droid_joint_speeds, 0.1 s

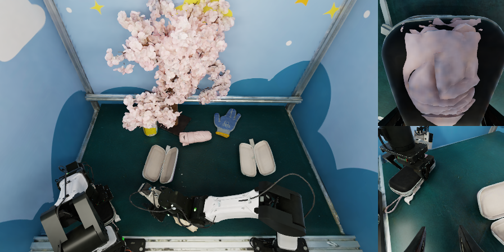R joints 81 109 62 17 11 6, 151 198 103, 38 77 -51, 90 -43 0, 43. L joints 35 77 38 -51 0 0, 155 408 25, -1 -1 -100, 58 -82 1, 86. Camera -122 67 891, 63 -3 -78, -1 -100 3

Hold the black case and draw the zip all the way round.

[0.00, 0.00, 0.00, 0.00, 0.00, 0.00, 0.51, 0.00, 0.02, 0.02, -0.01, 0.00, 0.00, 0.15]
